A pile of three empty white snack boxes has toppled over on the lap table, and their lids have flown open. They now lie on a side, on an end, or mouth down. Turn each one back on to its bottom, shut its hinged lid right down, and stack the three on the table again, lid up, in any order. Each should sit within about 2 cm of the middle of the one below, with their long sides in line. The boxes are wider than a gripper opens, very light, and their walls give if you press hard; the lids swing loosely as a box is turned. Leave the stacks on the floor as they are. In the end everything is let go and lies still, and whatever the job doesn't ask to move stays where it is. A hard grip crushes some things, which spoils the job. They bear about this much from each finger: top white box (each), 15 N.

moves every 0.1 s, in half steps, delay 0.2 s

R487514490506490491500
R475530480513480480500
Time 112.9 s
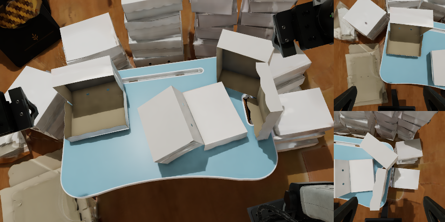C563 R542603331492588547598498521094 L408605300493590544597495525094

R464536470521472471500
R466522472532468467500
R473512481538470465500
R476516488538470465500
R473520490538472465500
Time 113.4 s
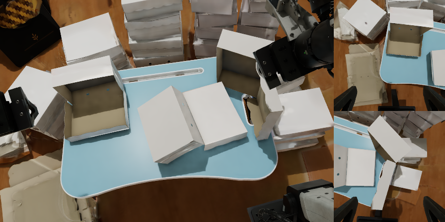C563 R535614323494587550591484538094 L408605300493590544597495525094

R473518492538472465500
R473516492538474465500
R475514492540474466500
R477514492540476468500
R477514490540476468500
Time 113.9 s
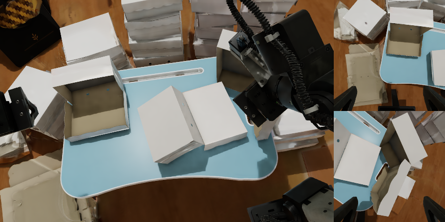C563 R527624317498579561573460555094 L408605300493590544597495525094

R475512492539478470500
R473514490539478470500
R473514490537478469500
R475514490539478472500
R473514490539478474500
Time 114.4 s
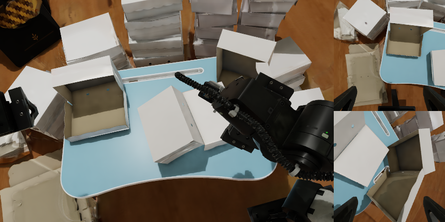C563 R520633311498570572547437562094 L408605300493590544597495525094

R472516487539478474500
R470514485537478473500
R468516487537478473500
R468520485537478473500
R466522485536478475500
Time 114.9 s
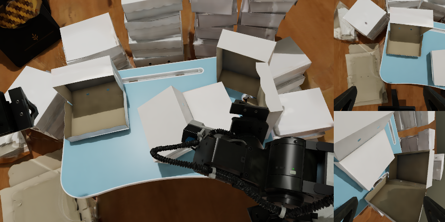C563 R513640305493558581519421559094 L408605300493590544597495525094

R464520482536476477500
R462516482536474479500
R463518480536474477500
R461518480534472475500
R459520479535472473500
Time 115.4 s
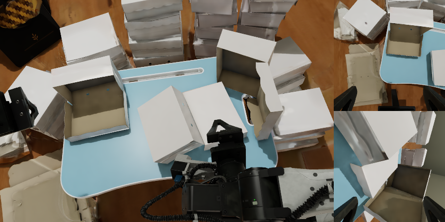C563 R506649300487549586493413549094 L408605300493590544597495525094

R459518477534470475500
R459516477534470477500
R465512480531474481500
R468506485527478484500
R477496492522486489500
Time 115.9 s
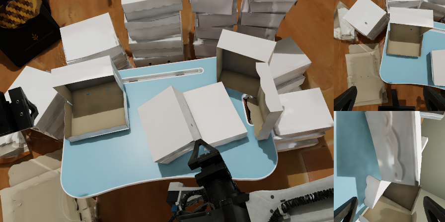C563 R499657294477541589467411532094 L408605300493590544597495525094

R483494495522488491500
R485494496520488491500
R487496494520488491500
R489496494520488491500
R489496494520490491500
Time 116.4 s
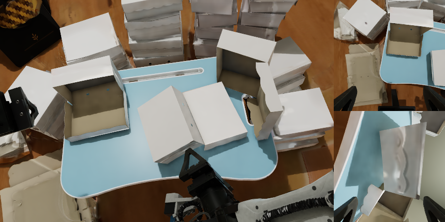C563 R494660292471537588457412522094 L408605300493590544597495525094

R489498494520490491500
R491496494518492491500
R494492497517494495500
R498488500515496496500
R500486502514498498500
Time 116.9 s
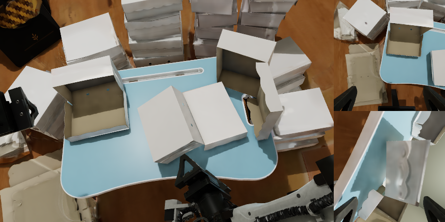C563 R492663290468535588452414516094 L408605300493590544597495525094

R504486503512498498500
R504486503512498498500
R504486503512498498500
R504488503510500500500
R502490502508500501500
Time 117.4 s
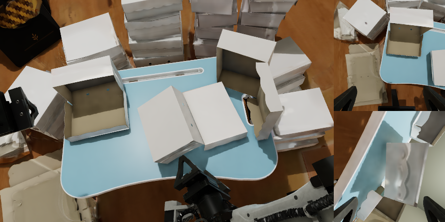C563 R491662290467533588451414514094 L408605300493590544597495525094

R502494502
hold
hold
hold
hold
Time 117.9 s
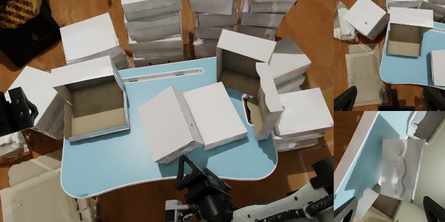C563 R492661291467529590451413510094 L408605300493590544597495525094

R489502520
R479504541
R471502554
R458496548495498507500
R448490534494492511500
R449494526494492511500
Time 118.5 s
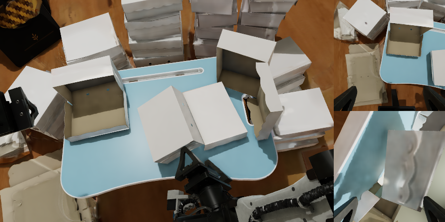C563 R493662297471528591448415509094 L408605300493590544597495525094

R458500522495490507500
R465502519493492505500
R469502515493492505500
R472502510493492507500
R474504510493492507500
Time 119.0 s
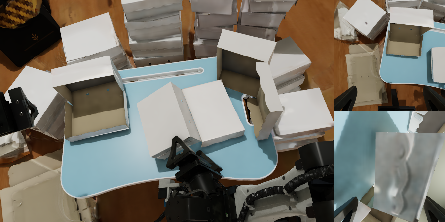C563 R488661303470527591449414509094 L408605300493590544597495525094

R476504512493494507500
R477504517493494505500
R478504513493494505500
R479502507493494507500
R480502501493494507500
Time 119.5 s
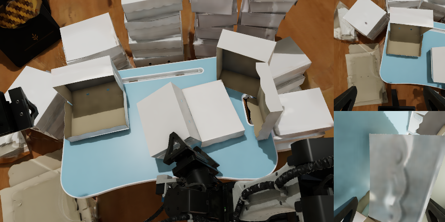C563 R486662306470527591449415509094 L408605300493590544597495525094

R480502501493494507500
R482502501493494507500
R482502501493494507500
R484500499495496507500
R488500500497496506500
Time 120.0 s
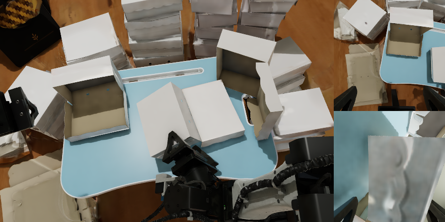C563 R485662306468529590449414509094 L408605300493590544597495525094

R490498500
R494496501
R498496500
hold
hold
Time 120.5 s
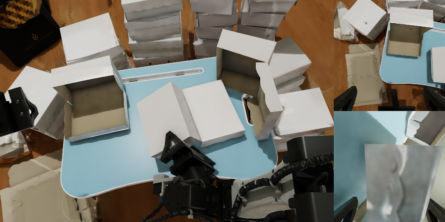C563 R484662306466529589451413510094 L408605300493590544597495525094

R497496506
R494496511
R494496511
R490498511
R486496512
R486496510
R487496506
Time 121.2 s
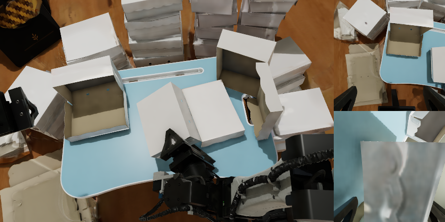C563 R484662308467529590451414510094 L408605300493590544597495525094

R490496500
R492498499
R494496501
R494496501
R494498499
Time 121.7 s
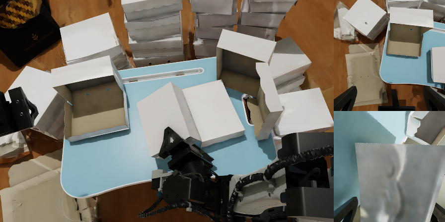C563 R483662309466529590451414510094 L408605300493590544597495525094

hold
hold
hold
hold
R500500500500500500480
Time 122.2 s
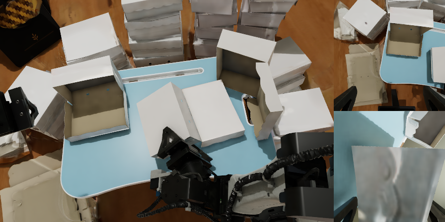C563 R482662309466529589451413510094 L408605300493590544597495525094

R500500500500500500480
R500500500500500500489
hold
hold
hold
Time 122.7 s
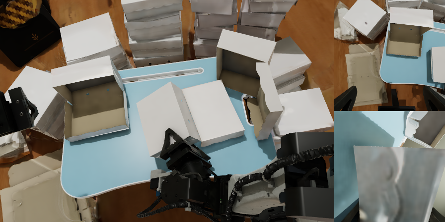C563 R482662309466529589451413510075 L408605300493590544597495525094

hold
hold
hold
hold
R500500500500500500505
R500500500500500500505
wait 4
R500500500500500500492
R500500500500500500492
hold
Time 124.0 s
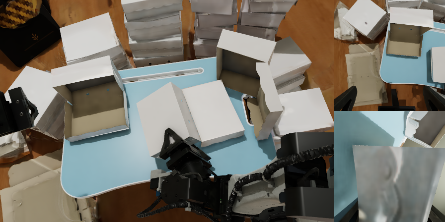C563 R482662309466529589451413510076 L408605300493590544597495525094

hold
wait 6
R502470500
R502440500
R502412500
R504426501
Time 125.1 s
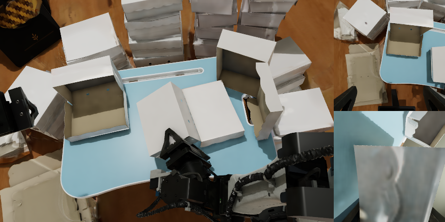C563 R482661309466529589451413510074 L408605300493590544597495525094

R508436501497502493500
R510444502494500489500
R508426501493500491500
R508440503
R501444504490500500500
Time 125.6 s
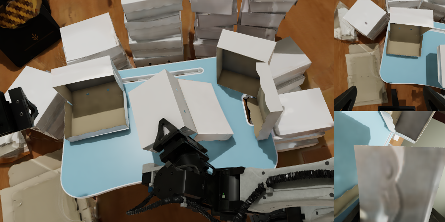C563 R480645309465529589453412510074 L408605300493590544597495525094

R495448507484500501500
R486430510479498505500
R482414509473498516500
R487414508467498517500
R493432505467498515500
